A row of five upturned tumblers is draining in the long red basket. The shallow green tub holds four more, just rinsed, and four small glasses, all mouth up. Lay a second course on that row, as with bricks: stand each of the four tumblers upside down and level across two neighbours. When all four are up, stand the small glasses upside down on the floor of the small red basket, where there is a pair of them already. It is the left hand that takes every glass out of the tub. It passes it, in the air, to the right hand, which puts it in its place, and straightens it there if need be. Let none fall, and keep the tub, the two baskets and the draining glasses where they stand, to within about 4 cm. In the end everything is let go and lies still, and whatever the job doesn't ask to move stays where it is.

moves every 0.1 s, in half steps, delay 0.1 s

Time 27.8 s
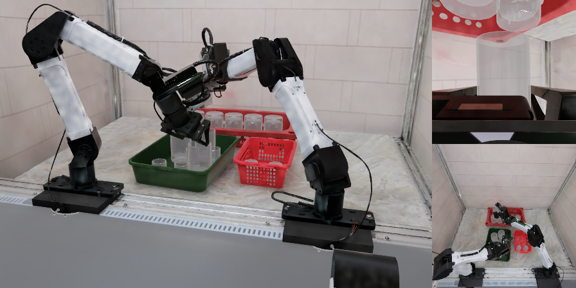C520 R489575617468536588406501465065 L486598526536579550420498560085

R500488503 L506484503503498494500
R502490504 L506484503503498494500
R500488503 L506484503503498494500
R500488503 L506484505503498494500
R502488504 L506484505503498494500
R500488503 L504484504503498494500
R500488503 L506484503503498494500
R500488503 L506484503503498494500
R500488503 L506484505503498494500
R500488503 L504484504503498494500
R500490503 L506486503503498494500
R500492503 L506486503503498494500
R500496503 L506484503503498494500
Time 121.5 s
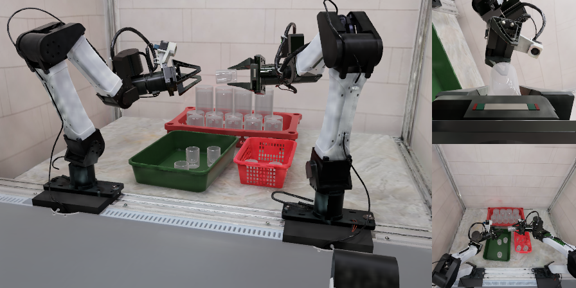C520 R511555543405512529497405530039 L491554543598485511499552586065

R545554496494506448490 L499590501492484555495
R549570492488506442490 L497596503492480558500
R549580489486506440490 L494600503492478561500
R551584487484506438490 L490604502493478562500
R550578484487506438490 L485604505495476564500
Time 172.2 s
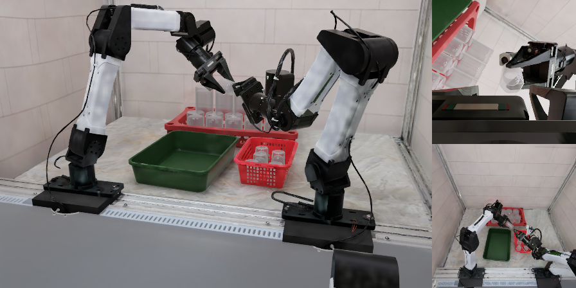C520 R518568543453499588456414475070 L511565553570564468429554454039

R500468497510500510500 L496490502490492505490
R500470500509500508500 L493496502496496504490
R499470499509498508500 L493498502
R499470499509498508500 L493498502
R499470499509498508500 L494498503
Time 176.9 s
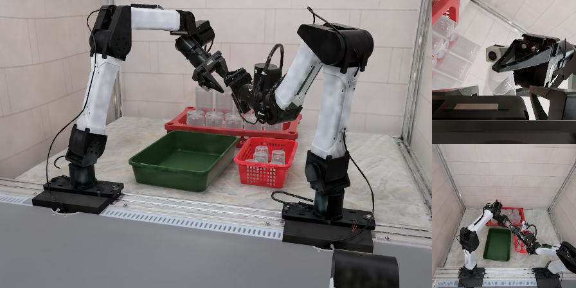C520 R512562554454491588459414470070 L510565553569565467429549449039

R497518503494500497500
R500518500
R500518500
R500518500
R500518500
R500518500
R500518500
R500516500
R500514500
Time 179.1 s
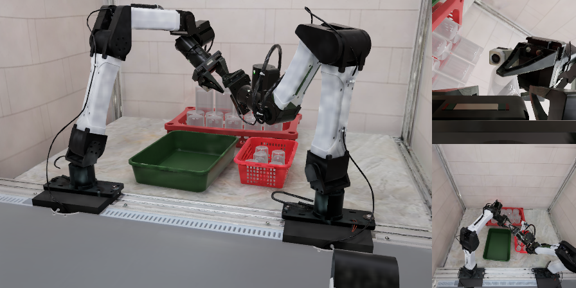C520 R511564555454493589458414471070 L510565553569565467429549449039

R501506499
R501506499
R501504499
R501506499
R501504499
R501504499
R501504499
R501504499
R501504499499500501461
R501504499499500501461
R501504499499500501481
R501504499499500501493
R501504499499500501493
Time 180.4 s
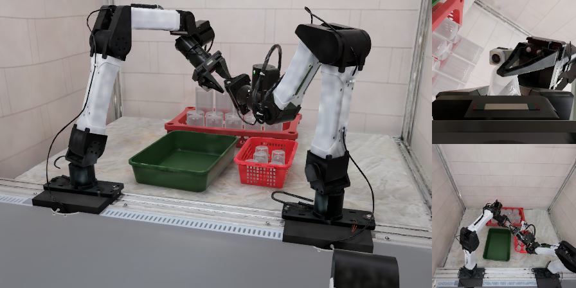C520 R511564555454493589458414472039 L510565553569565467429549449039

R501504499499500501493
R500504497
R500504497
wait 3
R503492494503500503490 L496502507501500501528
R505482491507500504490 L493506513500500503528
R512480481506500503490 L478506532499500501518
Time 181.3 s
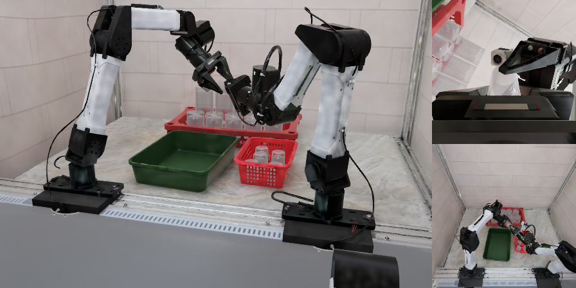C520 R511565554454495589458413473039 L510564554569565467430549449057

R518470475509500503490 L467514543
R520464470510498501490 L456518547499502504500
R522462471510496498490 L452514542504506504500
R519464480504492490490 L441510521516510507500
R517468485498488479490 L431508509526514511500
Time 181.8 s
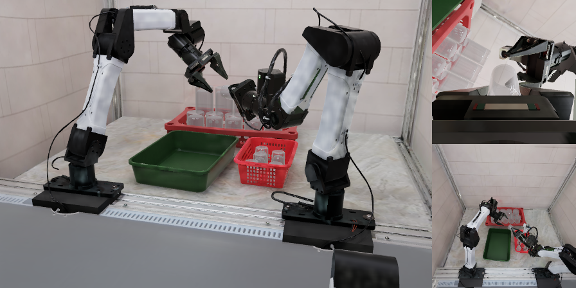C520 R514567549454497589457413475039 L504565564570566471431550448066

R521480490491486469490 L418508505536518515500
R519494488485484461490 L408498504546520516500
R515506487479480455490 L414490501544520514500
R515512484477478451490 L425490498540518513500
R518518481475476451490 L457494493527516509500
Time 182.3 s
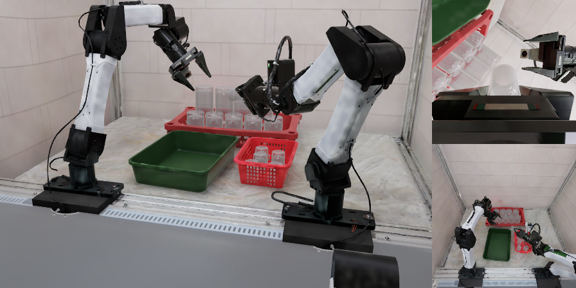C520 R520568546449516584443420481039 L489565570564574482425556465066

R519522477475476451490 L481498491516512504500
R521526475473476453490 L494500489507508501500
R521526475475476454490 L497498489504506501500
R523524475475476454490 L497498489
R525522477475476454490 L497498489
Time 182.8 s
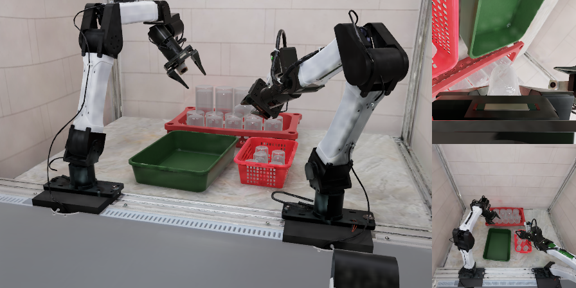C520 R525577542449548571424436489039 L486564570563576485423558473066

R530524477473478453490 L497498489
R536526476473480453490 L497498489
R537524475473478453490 L497498489
R540524475473478453490 L497498489
R539520473473478453490 L497500492
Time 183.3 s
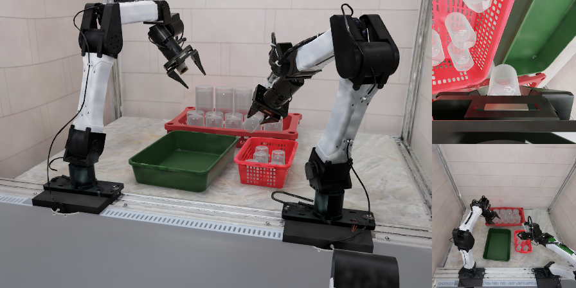C520 R530585538459574552410456491039 L486564570563577486423558475066

R540520472473478453490 L497502492
R539518471473478453490 L497502494
R539518471473476453490 L497502494
R537516472475478457490 L497502494
R533510474479480461490 L497500494
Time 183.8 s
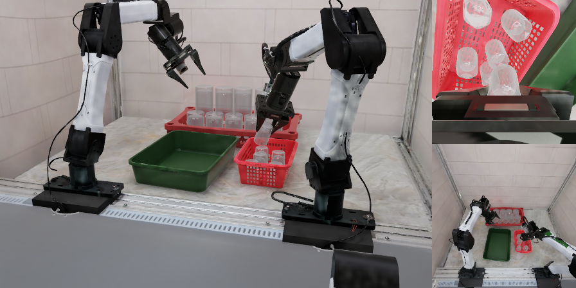C520 R536592534477592532403480487039 L486563570563577486423558475066

R528504477482482467490 L498502493
R519494485489484476490 L498502493
R517490491491488480490 L497502494
R515488492491488483490 L498500496
R514490494490488482490 L498500496
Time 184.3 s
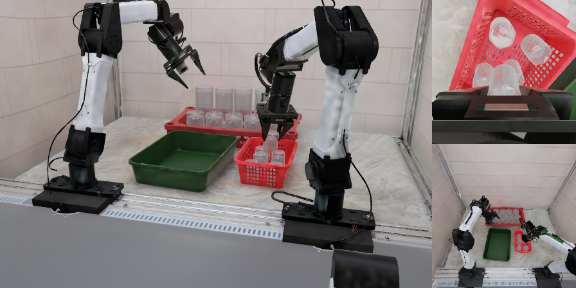C520 R541597530491598520402495481039 L486564570562577486423558475066

R513488495492490485490 L500500494
R508486494495490487490 L498500496
R507484496497492492490 L498500496
R504484496498494496490 L498500496
R503486494499498499490 L498500496
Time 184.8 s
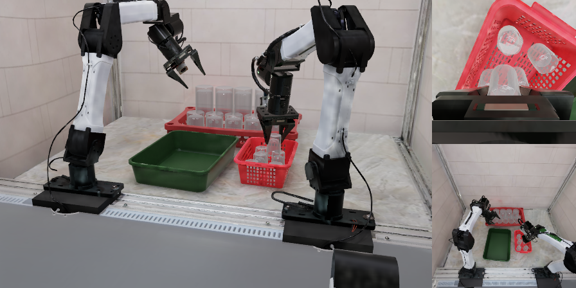C520 R542598529497599515402501478039 L486564570562577486423558475066

R501486496 L498500496
R501486496 L498500496
R501486496 L498500496
R501486496 L498500496
R501486499
R500486503
R499486504
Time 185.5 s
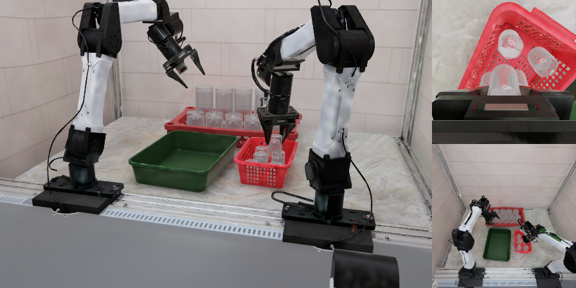C520 R543598528498599513402501478039 L486563570562577486423558475066

R499488504
R499488504
R499488504
R499488507
R499488507
R499488507
R499490507
R499490507
R499490504
R499492504
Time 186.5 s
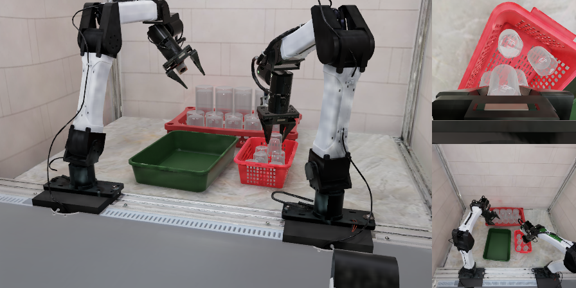C520 R543597528498599513402501478039 L486564569562577486422558475066

R499492504
R499492504
R499492504
R499492504
R500492503
R501496501
R500496500
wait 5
R500506500500498500490
R501516499
R501536499497498500490
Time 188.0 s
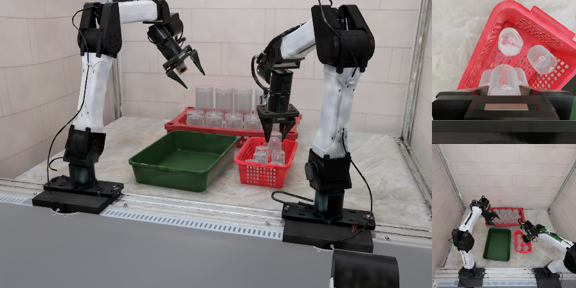C520 R542597528498599514403501477039 L486564569562577486422558475066

R501554499
R500574494
R497584494
R493590496
R486590498
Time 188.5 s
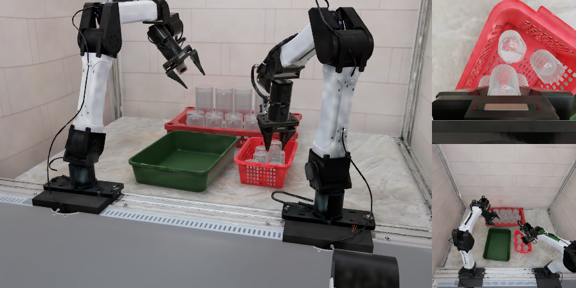C520 R543603528498599514403501477039 L486564569562577486422558475066

R487578499
R492566500
R499546501499506501490
R499534499499506501490
R501522499499506501490
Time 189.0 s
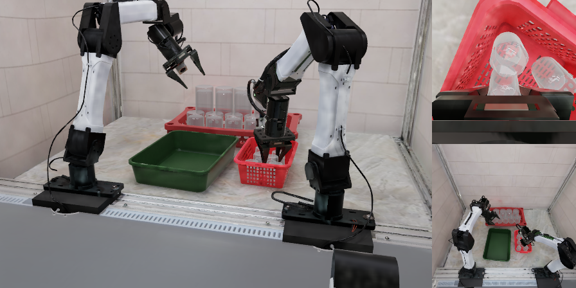C520 R541614528498599514403501474039 L486564569562577486422558475066

R504518498
R505518494497504500514
R505518494497504500511
R504518493497504500507
R505518491494504500500
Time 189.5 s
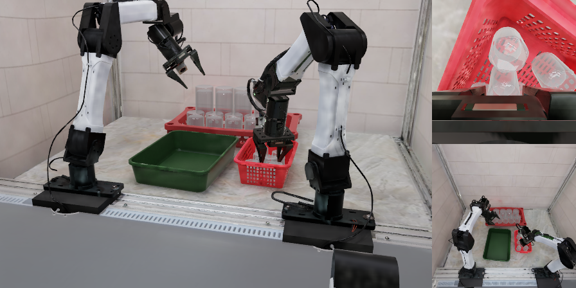C520 R540613530497599516403501475050 L486564569562577486422558475066

R507518490494504500500
R507518490494504500500
R505518489494504500500
R504506490494504500500
R504494490497504500500
R507460484
R508428480
R508404480
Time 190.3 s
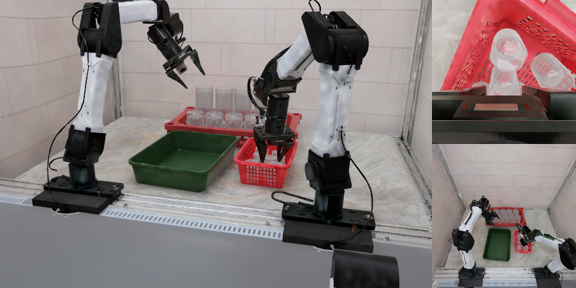C520 R541612529497599516403501475049 L486564569562577486422558475066

R512400476493504499500
R532428475489504497500
R552456477483502498500
R574482482483502498500
R585490492483500498500
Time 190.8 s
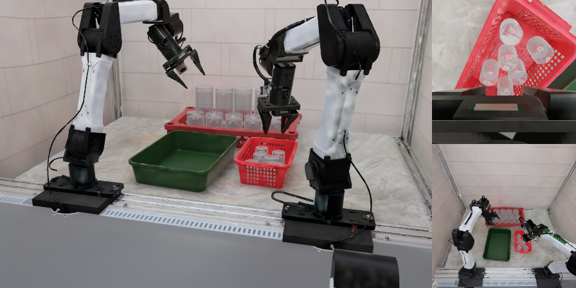C520 R544590530496598520403501476049 L486564569562577486422558475066

R575492499487496499500
R567492502490492502540
R560496504489492503540
R552502503489492503524
R541506503489492503500
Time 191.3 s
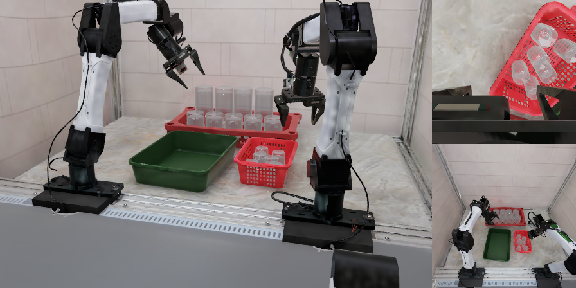C520 R559585532499598519402503479089 L486564569562577486422558475066

R525512499489494506500
R520512499489494506500
R517512500489496506500
R517512500490498505500
R516514498492498506500
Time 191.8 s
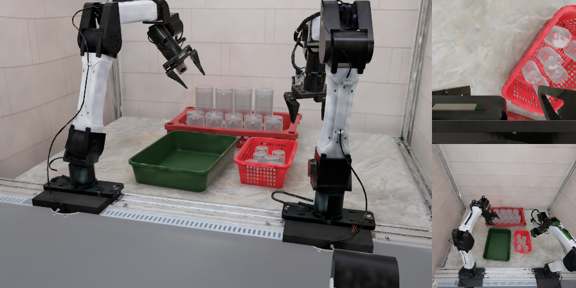C520 R567583533499599517403503476092 L486564569562577486422558475066

R513514498492500506500
R514514500492500506500
R510514501492500506500
R507518498492500506500
R504520496493502504500
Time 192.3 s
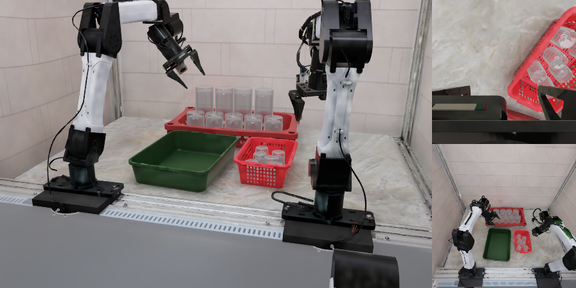C520 R570582534499599517403504475092 L486564569562577486422558475066

R501520496493502504500
R501520496493502504500
R501520496493502504500
R501520496492502506500
R501520496492502506500
R501520496493502504500
R500520494493502504500
R500520494493502504500
R500520494493502504500
R500520494493502504500
R500520494493502504500
R500520494493502504500
R498520496493502504500
R498516496494502503500
R499508499
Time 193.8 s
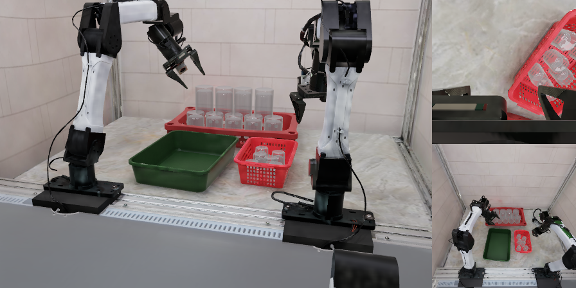C520 R571584533498599515403502476092 L486564569562577486422558475066

hold
hold
hold
hold
hold
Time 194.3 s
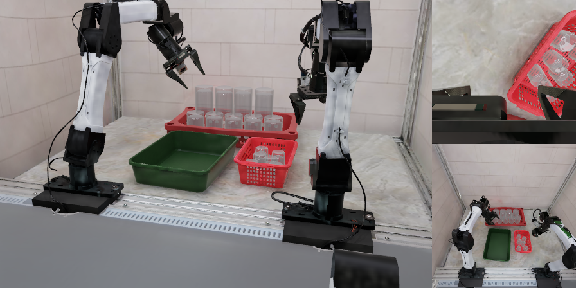C520 R570584533498599514403501476092 L486564569562577486422558475066

hold
hold
hold
hold
hold
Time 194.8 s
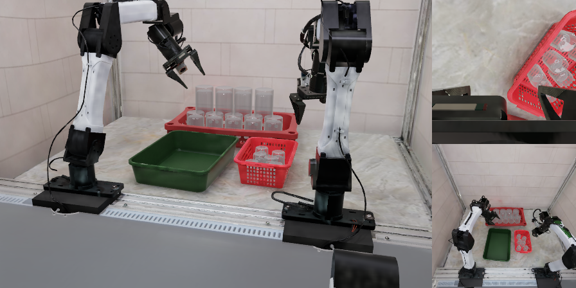C520 R570584533498599514403501476092 L486564569562577486422558475066

hold
hold
